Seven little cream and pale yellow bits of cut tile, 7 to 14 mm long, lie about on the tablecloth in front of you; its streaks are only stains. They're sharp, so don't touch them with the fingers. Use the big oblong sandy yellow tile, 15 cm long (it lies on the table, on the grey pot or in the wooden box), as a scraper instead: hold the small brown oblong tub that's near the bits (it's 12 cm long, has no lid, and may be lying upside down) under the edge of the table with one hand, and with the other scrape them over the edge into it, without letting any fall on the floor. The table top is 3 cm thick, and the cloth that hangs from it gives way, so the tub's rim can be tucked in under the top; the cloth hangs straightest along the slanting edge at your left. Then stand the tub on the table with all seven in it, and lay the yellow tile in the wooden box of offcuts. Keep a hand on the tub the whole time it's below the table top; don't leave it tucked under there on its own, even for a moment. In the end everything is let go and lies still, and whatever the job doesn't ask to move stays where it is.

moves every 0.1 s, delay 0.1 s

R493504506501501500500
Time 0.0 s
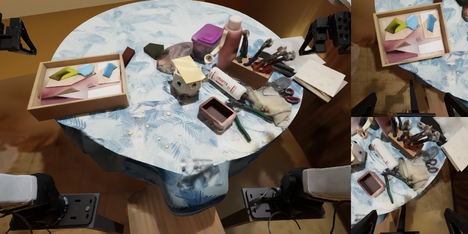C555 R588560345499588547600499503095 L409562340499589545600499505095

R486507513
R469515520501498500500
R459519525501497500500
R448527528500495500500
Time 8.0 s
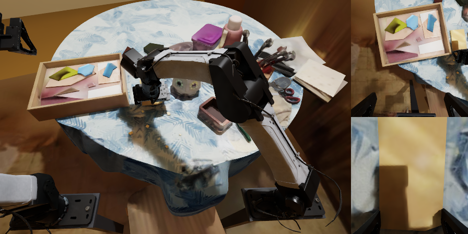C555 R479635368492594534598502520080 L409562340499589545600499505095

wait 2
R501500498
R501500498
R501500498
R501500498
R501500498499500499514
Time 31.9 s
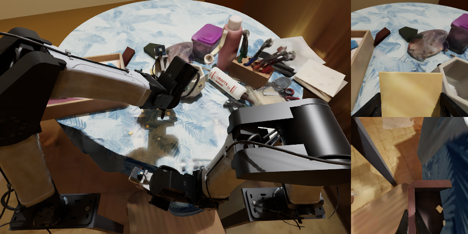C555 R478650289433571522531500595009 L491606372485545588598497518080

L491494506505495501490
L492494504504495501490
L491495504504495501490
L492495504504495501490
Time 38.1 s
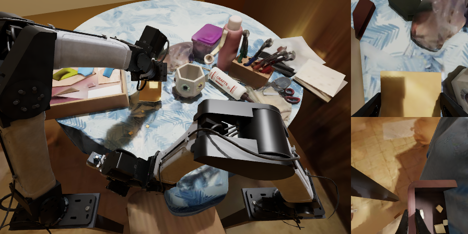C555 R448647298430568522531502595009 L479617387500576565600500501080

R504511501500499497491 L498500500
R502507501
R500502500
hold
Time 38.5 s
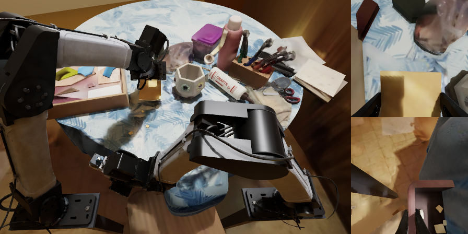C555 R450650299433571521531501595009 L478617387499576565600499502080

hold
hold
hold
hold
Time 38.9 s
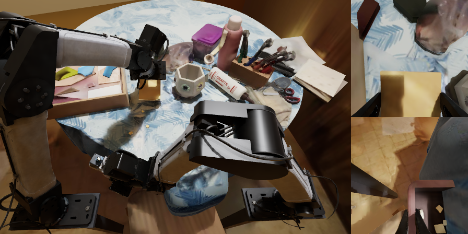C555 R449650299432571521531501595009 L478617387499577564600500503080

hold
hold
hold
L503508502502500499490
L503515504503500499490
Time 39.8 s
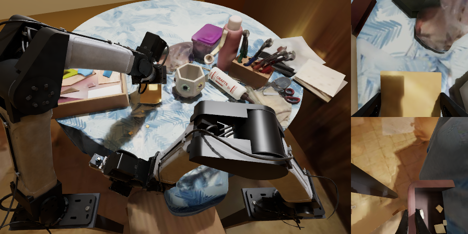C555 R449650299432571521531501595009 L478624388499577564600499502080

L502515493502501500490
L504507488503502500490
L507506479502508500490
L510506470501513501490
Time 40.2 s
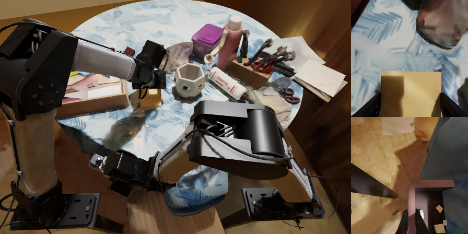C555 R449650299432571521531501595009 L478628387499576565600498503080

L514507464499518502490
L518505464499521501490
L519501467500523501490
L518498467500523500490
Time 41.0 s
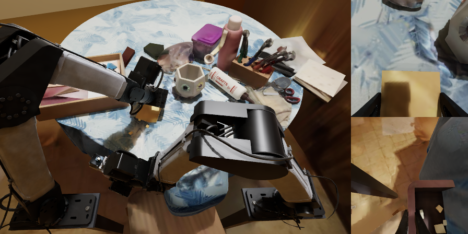C555 R449650299432571521531501595009 L483632369519578560595500470080

L511493469503522499490
L508492470504520498490
L499493471504512498490
L491493472504506498490
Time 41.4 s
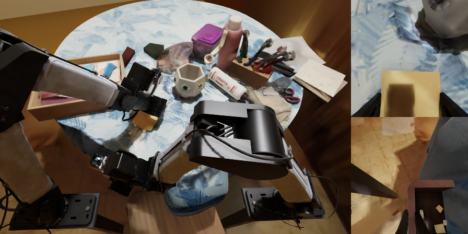C555 R449650299432570521531501595009 L483632360529578555589500454080

L483493472503498499490
L479493473503494499490
L477494473503490499490
L474495473503487499490
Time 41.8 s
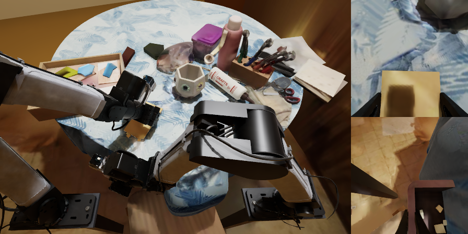C555 R449650299432570521531501595009 L477632352528579555590499455080

L475496473503487499490
L476496473503488499490
L480497475503491500490
L483499476502493500490
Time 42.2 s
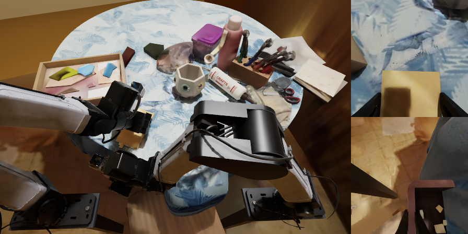C555 R449650299432570521531501595009 L470631343522578559594499466080

L485501477501495501490
L486503476501497501490
L486505474499499503490
L485507471498500504490
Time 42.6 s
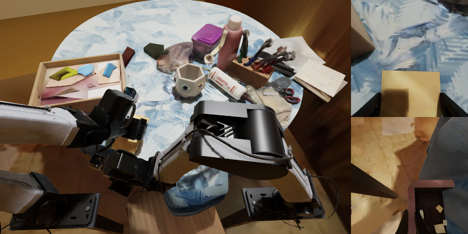C555 R449650299432570521531501595009 L467630337521577560595498469080

L489498482498501505490
L492489492497501505490
L497475505496501504490
R502501503 L501463514496502503490
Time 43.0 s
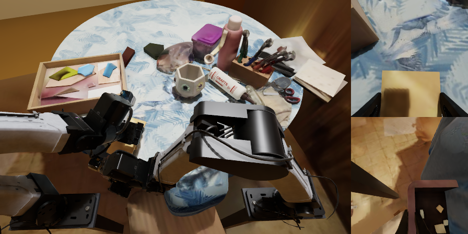C555 R449649298431570520529502596009 L465628334519579559595500469080

R502501503 L491453525496500502490
R502501503 L479451530495498503490
R502501502 L467453534493496504490
L464456534492496504490
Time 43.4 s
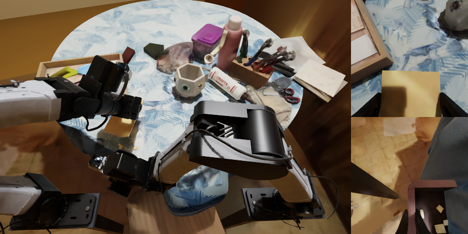C555 R449649298432570520530502595009 L463611347516579560597498476080

L461467538491496504490
L459475541491496503490
L457490545491495503490
L456500548492495503490
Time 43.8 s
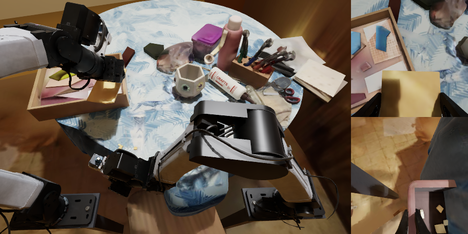C555 R449649298432570520530501595009 L448596365508581558599499488080

L457514547492496502490
L458523546492497502490
L463526542493498501490
L468524539494498501490
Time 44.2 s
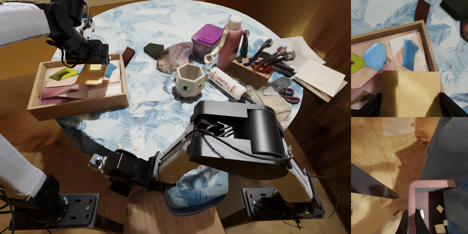C555 R449650298432570521530501595009 L432601383500586552600501500080

L477517531497499501490
L483511525
L493505512
L499501505
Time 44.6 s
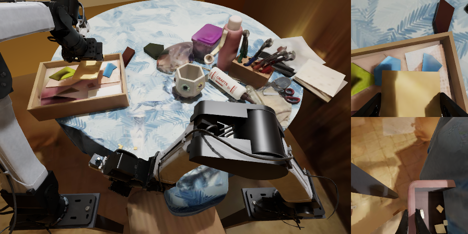C555 R449650298432570521530501595009 L422607394497588548600501505080

L503499500499503500490
L504499500
L504499500
L504501499
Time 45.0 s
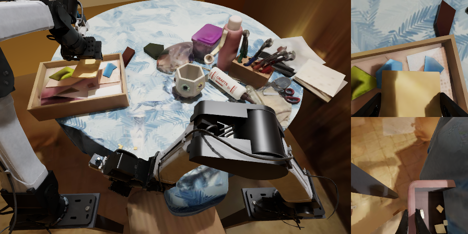C555 R449650298432570521530501595009 L422607396497587548600502504080

L503502498
L502502499
hold
hold
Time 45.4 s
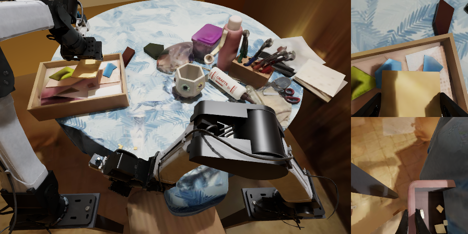C555 R449650298432570521530501595009 L422607395498588548600502502080

hold
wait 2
R506499498 L506493493
R512498496501500501491 L513486485499500500490
R518497493 L527473476501501500490
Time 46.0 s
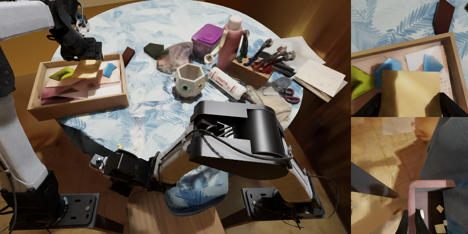C555 R452652298434572521530501595009 L423608394498589546600502502080

R516490493501500504491 L539458469504503500490
R511484494501500506491 L551458459507504499490
R508482492501500507491 L556467452507504499490
R502483493501500506491 L558485448506503499490
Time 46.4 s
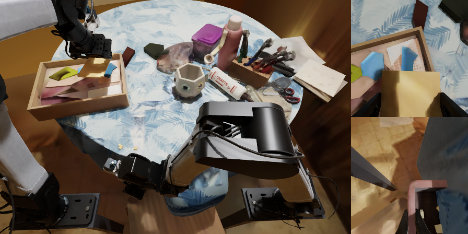C555 R460654297436574521531499595009 L437598386503587549600500494080

R496485494500499506491 L559495452506503499490
R491486497500499506491 L557506458508502499490
R491487498500500505491 L556511463510502498490
R492488497500500505491 L551523467510501497490
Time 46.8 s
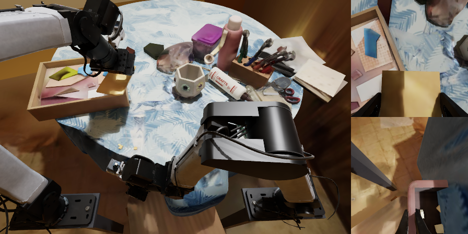C555 R462653296435573521531500595009 L459600368509587549598500482080

R493488497500500504491 L548532470510500496490
R493489497500499504491 L542539474509500496490
R495492498500499503491 L539541477509500496490
R497496499 L527540488508499496490
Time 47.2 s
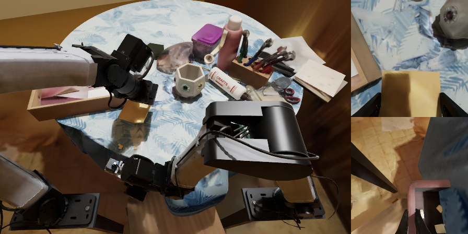C555 R460650296433571521531501595009 L476614353513586550596501473080

L516543496507497498490
L504539503505495499490
L499533505505495499490
L498522505505496499490
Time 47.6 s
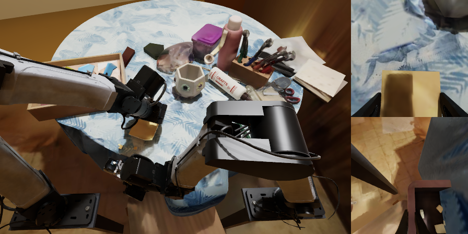C555 R460650296432570521531501595009 L481629348514586549596501471080

L497517503505496499490
L497509503504497499490
L497504502504497500490
L496502501503497500490
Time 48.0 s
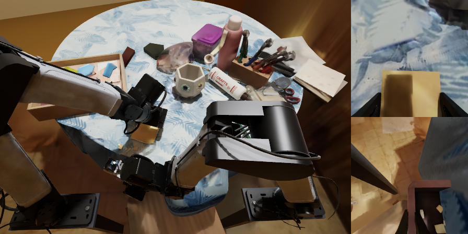C555 R460650296432570521531501595009 L482634349514585551596500472080

L495503500502497501490
L495503499502497501490
L494503499502497501490
L495503499502497501490
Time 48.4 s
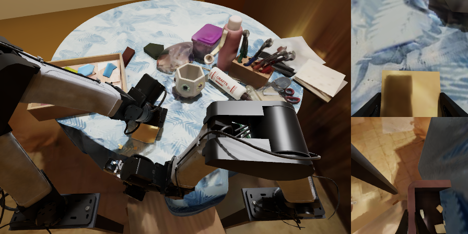C555 R460650296432570521531501595009 L482634349514584552596501473080

L497502499
L497502499
L497502498
L498502498
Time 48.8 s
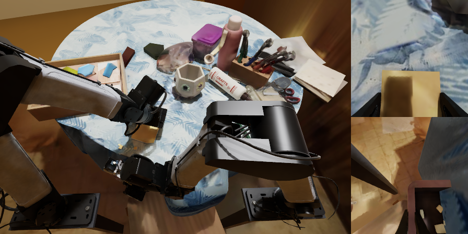C555 R460650296432570521531501595009 L481635350513583554597501475080

L498502498
L498502498
L499502498
L499502498
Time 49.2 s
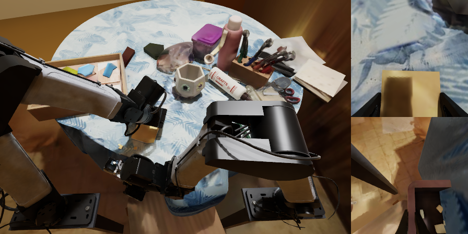C555 R460650296432570521531501595009 L481635350513583554597501475080

L499502498
L499502498
L499502498499501501515
L499501498499501501515
L499501498499501501514
L499501498
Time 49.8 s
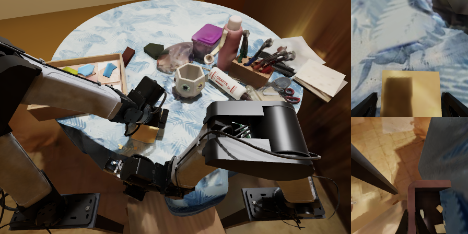C555 R460650296432570521531501595009 L481635350513583554597501475093

L499501498
L499501498
L496504493493501502500
L493506488488501504500
L493505487483501505500
L494503486480501506500
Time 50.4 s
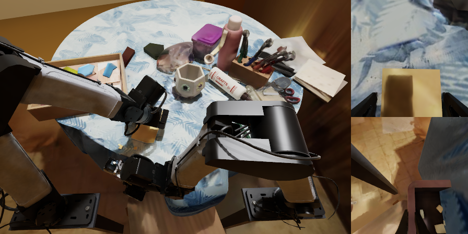C555 R460650296432570521531501595009 L481635349511585551597502474094

L496501491477500506500
L499499496476499505500
L501502501477499504500
L502503503478499503500
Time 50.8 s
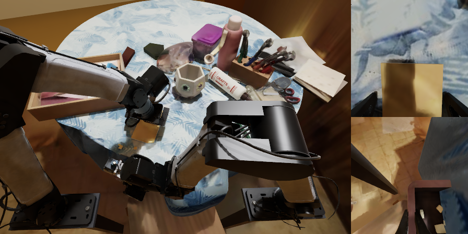C555 R460650296432570521531501595009 L480635348506594532597503475094

L503504504483499502500
L504505505486500502500
L502505502491500501500
L501504501494501500500
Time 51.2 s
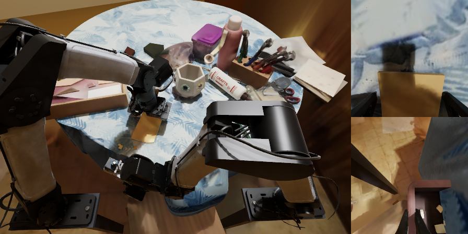C555 R460650296432570521531501595009 L481635350503599517597502476094

L501504500497501500500
L501504500
L501504501
L501504501
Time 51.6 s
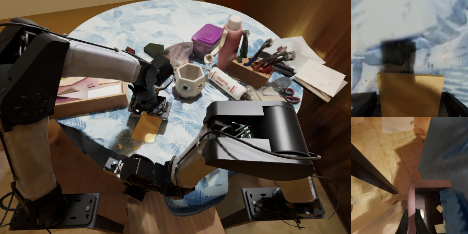C555 R460650296432570521531501595009 L481635350502599516597501476094

L501504501
L500504500
L500504500
L500504500
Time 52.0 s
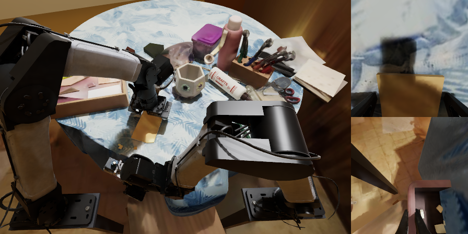C555 R460650296432570521531501595009 L481635350502599514597501476094

L500504500
L500504500
L500504500
L500504500500500500460
L500504500500500500460
L500504500499500500460
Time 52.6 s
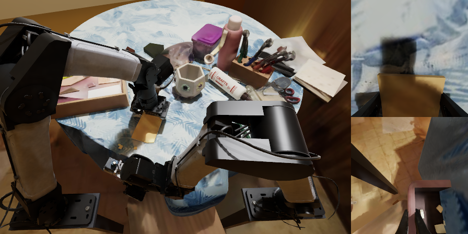C555 R460650296432570521531501595009 L481635350502599514597501476080

L500504500499500500460
L500504500499500500460
L501492503506499498490
L502480506512499496490
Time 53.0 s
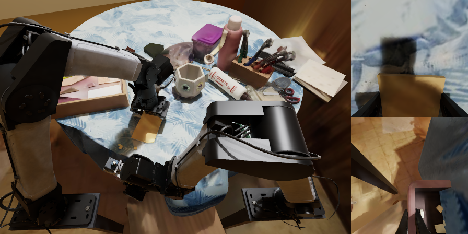C555 R460650296432570521531501595009 L481635350502599514597501476080

L502469504519499494490
L502458503525499492490
L503452503529498490490
L508447507532498488490
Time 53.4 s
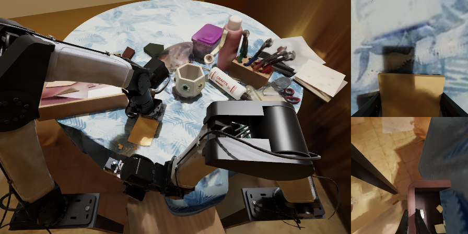C555 R460650296432570521531501595009 L478633346505597524597502474080

L508451508530498488490
L507457507527497489490
L507465510521497491490
L508469513517496492490
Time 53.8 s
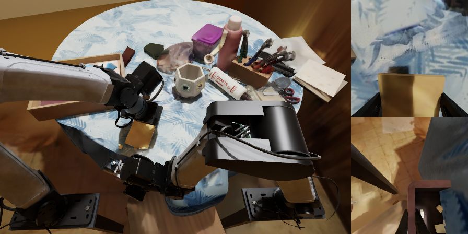C555 R460650296432570521531501595009 L477627342510592538596501473080

L509471516514496493490
L509473515512496493490
L508473513511497494490
L508474512511497494490
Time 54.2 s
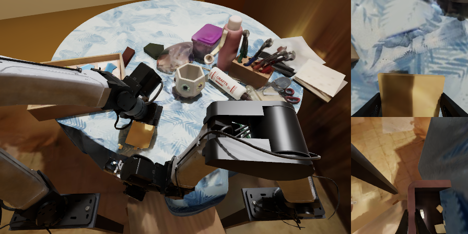C555 R460650296432570521531501595009 L478626343511590542596501473080

L508476511510497494490
L506483508507498496490
L503492505503499498490
L500499502
